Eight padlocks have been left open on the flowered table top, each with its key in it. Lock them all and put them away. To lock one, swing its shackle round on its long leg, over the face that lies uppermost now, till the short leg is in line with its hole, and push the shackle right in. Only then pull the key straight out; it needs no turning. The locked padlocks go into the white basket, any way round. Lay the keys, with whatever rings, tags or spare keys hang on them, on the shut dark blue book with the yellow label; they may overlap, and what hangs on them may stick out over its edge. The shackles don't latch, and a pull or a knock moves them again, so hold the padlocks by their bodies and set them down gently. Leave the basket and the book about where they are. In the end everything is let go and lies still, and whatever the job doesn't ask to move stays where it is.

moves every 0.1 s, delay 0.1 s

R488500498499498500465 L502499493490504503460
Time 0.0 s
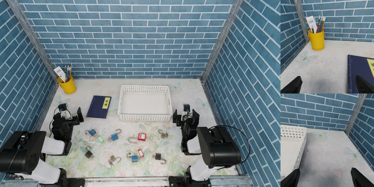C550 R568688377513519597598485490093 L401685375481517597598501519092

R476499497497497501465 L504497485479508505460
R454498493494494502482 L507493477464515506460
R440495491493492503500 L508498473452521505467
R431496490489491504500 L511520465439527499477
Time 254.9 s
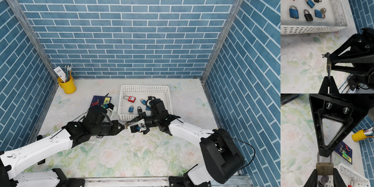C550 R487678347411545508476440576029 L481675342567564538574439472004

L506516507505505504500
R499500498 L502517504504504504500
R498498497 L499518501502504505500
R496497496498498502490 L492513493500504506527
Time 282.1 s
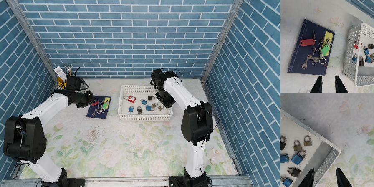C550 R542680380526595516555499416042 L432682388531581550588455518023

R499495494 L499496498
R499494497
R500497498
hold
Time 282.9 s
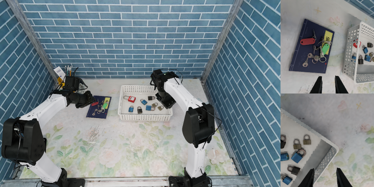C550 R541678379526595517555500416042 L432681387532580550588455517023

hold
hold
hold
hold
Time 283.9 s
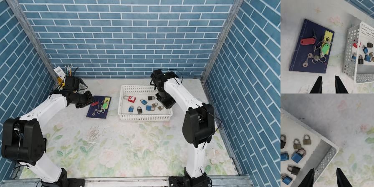C550 R541679379526595517555500416042 L432681387532580550588455517023

done
